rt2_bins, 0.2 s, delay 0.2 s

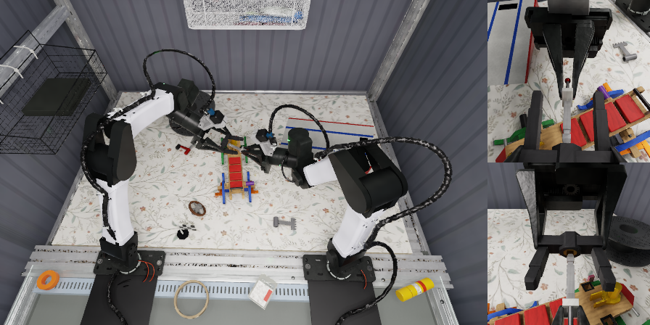R 322 -30 134, 31 94 -17, 95 -30 9, 10. L 341 40 156, -20 -81 -56, -95 30 -9, 64. Camera -189 -47 818, 56 3 -83, 3 -100 -1

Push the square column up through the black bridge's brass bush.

0 128 128 128 128 128 128 255 127 126 128 128 128 130 191
